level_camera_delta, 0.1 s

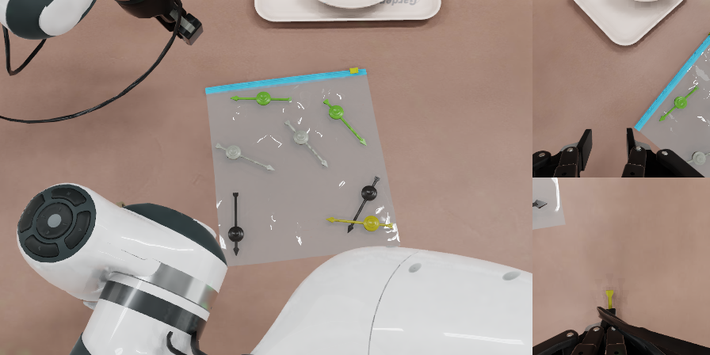R -189 830 141, -1 100 -2, -2 -2 -100, 2. L -142 740 507, 18 97 19, 74 0 -68, 40. Camera 865, -2 94 35, 100 2 0

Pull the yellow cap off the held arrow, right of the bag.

R503519514502499499498 L500499499500500500499
